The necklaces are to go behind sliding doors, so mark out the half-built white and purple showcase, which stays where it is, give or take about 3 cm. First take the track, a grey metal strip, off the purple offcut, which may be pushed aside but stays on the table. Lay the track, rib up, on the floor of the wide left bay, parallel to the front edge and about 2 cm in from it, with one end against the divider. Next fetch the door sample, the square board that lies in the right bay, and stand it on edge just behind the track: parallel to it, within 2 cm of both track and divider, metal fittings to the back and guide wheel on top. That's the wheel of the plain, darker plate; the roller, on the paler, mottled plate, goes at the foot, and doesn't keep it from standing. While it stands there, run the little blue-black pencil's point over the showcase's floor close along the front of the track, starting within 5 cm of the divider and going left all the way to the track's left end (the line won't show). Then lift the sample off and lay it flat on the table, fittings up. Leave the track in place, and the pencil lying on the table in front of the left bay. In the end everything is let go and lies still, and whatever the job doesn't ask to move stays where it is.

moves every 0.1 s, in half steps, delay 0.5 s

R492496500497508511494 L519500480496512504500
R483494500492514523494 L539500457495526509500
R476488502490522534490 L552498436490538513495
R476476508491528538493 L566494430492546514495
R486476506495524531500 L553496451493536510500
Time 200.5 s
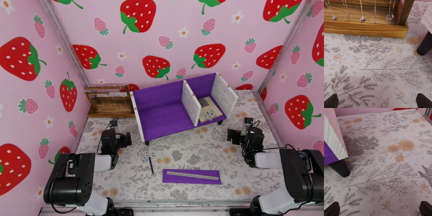C551 R599695371509549587599504487095 L439697367497553585600496506094

R489486500491526533493 L552506445489538512500
R486488498488528536493 L554510438488540513500
R487484502491524530500 L545506447490534510500
R485478505492526531493 L551506441489538512494
R486480500490528534493 L554510435488540513494
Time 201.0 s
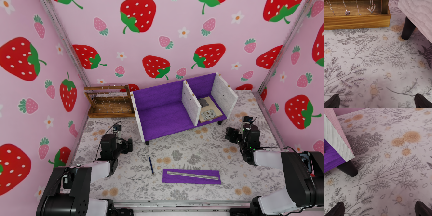C551 R595695371508555583597516480083 L445696359507555583600501491090

R486482500492524528500 L547510442489534512500
R486478500492526531493 L548510438488536510500
R484480499491528533493 L551514432485538513500
R487478502494524527500 L544512442488532510500
R482476502494526530492 L547510437488536510494
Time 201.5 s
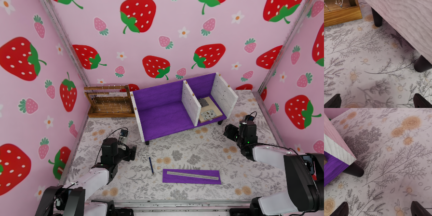C551 R592694370508562578588532466072 L453696349519560577595507471086

R476476499491528533492 L546512431486538512494
R479476502494524527495 L540508441488532510500
R473472502492524531489 L545506438489534512500
R466474498490528534490 L546504434488536513500
R470476499491522527495 L541498448492532509500
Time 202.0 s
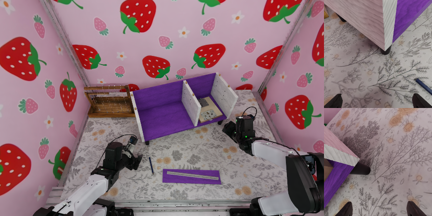C551 R588693370506569572576544452062 L463696339531566569586511450083

R456474500489524531487 L538492451493530510494
R450476497485526536487 L544490448493534510494
R456480497488522530493 L540486458495530509500
R448478497487522531484 L541484459496530510500
R438480493482526533484 L548486458495530511500
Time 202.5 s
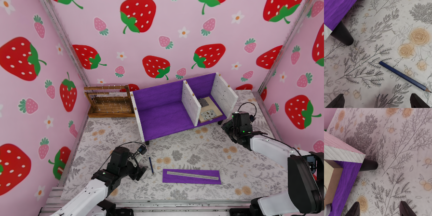C551 R583690371503573568559554440047 L472698327541573554571512431079

R443482496485522527492 L544488465496526510500
R438476496487522529481 L546490472495526509491
R439478492484524529481 L546490478495524509492
R433474495484524529495 L553486479496524507500
R455482495488518522500 L570482481496530507494
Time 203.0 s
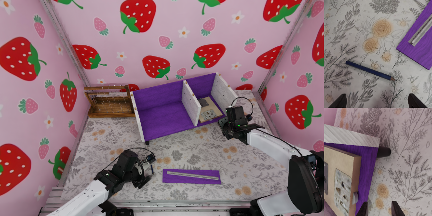C551 R573684371497576565541560431023 L480699317546579541555511417074

R481496493489514512500 L578484488496530507494
R500506492490508504500 L572486494496526507500
R500504494493504502500 L576486501497526506493
L582484506497528506493
L589484508496530504500
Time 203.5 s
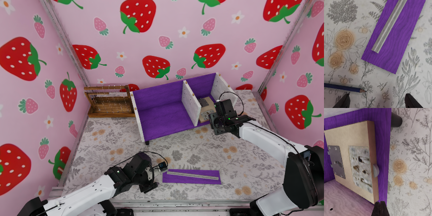C551 R560678372490579561522562424000 L491699309547584526536509407065

L594486509494532503492
L591488506493530504492
L585490506492530506500
L561490500493524504500
L548492496493520504493
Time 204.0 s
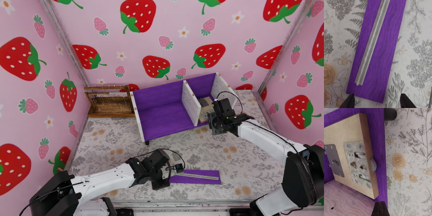C551 R559678371490581558517559421000 L505699309544588515518507402054

L538496492493518504493
L539496493493518504500
L535496495493516504500
L528494494494514503500
L525496491493512502500
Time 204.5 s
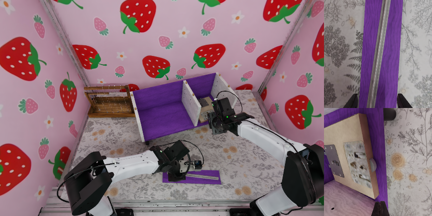C551 R559678371490581558516558421000 L522697313543590506503506400045

L522496491493512502500
L522496491493510502500
L522496491493510502500
L522494491493510502500
L515496490494508503500
